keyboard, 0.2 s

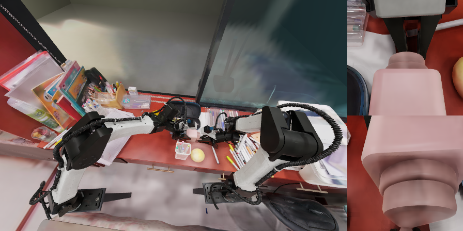R 177 624 244, -83 55 5, 10 6 99, 13. L 106 583 262, 82 57 -10, -12 -1 -99, 49. Camera 637, 3 83 55, 100 -4 0

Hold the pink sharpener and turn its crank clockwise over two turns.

R> a2 r7 s16 i1 x1 L> x12
